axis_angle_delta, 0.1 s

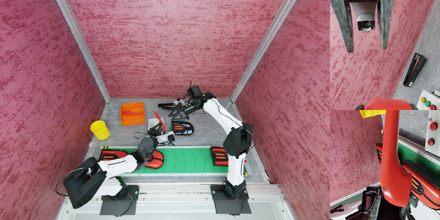R 347 18 263, -19 86 -47, -7 -49 -87, 32. L 308 76 224, 92 -40 -4, -22 -41 -89, 40. Camera -120 67 892, 64 -1 -77, -1 -100 1

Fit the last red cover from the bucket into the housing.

right position: -0.1 0.2 1.5; rotation: 0.79 0.62 -0.02 3.4
left position: -1.1 -1.5 2.4; rotation: -0.26 -0.95 -0.15 8.3; gripper: 0.0
